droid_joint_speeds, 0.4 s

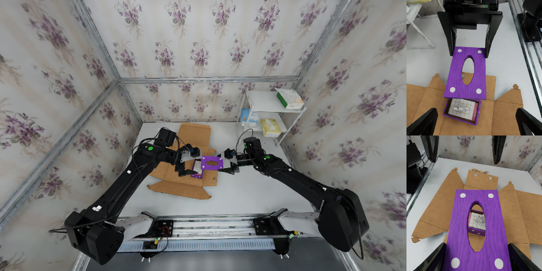R joints 26 79 51 -14 -49 -45, 257 -36 192, 11 89 -43, 98 -4 17, 72. L joints -21 75 71 -55 43 59, 235 87 240, 10 -77 -63, -99 0 -15, 92. Camera -56 59 788, 64 -1 -77, -2 -100 1

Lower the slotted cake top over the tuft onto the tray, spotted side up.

[0.00, 0.00, 0.02, -0.03, 0.00, -0.02, 0.28, 0.00, 0.00, 0.00, 0.00, 0.00, -0.01, 0.01]
